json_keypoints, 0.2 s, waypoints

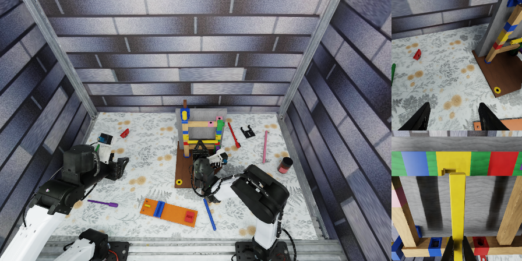R 391 -73 170, 100 1 -2, -2 -1 -100, 11. L 258 226 262, 79 -25 -57, -30 -95 0, 60. Camera -122 -53 875, 64 0 -77, 0 -100 0
{"right": {"points": [270.6, -74.6, 171.7, 390.8, -72.9, 185.3, 390.3, -73.1, 154.0]}, "left": {"points": [163.9, 255.6, 330.1, 246.0, 187.8, 261.8, 270.3, 264.4, 262.2]}}

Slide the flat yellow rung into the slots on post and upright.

{"right": {"points": [272.5, -73.1, 174.8, 392.5, -71.3, 184.7, 392.5, -71.4, 164.7]}, "left": {"points": [163.9, 255.6, 330.2, 245.9, 187.4, 262.0, 270.5, 264.8, 262.4]}}
